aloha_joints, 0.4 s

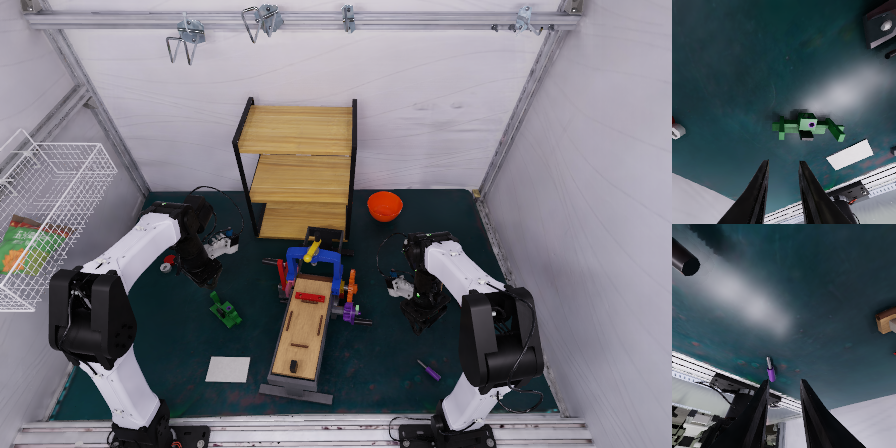R joints 8 95 67 -76 1 -29, 229 -275 77, -24 -5 -97, 58 -81 -10, 33. L joints -8 105 87 -72 2 30, 337 252 108, 0 -3 -100, -63 -78 2, 31. Camera -139 -67 873, 66 0 -75, -1 -100 0
[-0.147, 1.841, 1.524, -1.254, 0.031, 0.531, 0.34, 0.145, 1.666, 1.175, -1.326, 0.019, -0.499, 0.36]

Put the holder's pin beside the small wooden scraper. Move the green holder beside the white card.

[-0.157, 1.853, 1.485, -1.204, -0.003, 0.556, 0.34, 0.075, 1.593, 0.984, -1.365, 0.037, -0.601, 0.37]
